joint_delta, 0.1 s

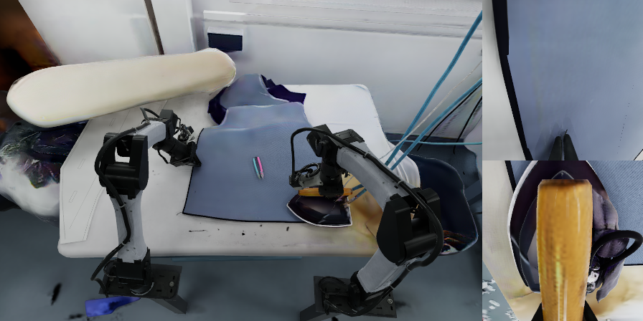R joints 22 99 79 -75 9 -68, 280 -223 118, 0 -16 -99, 100 2 -1, 25. L joints -1 126 87 -47 35 -3, 413 209 15, 4 -57 -82, 0 -82 57, 0. Camera -143 19 934, 53 3 -84, 7 -100 1

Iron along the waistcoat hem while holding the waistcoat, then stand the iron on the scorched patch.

R520504499496499515496 L499505502495494502500
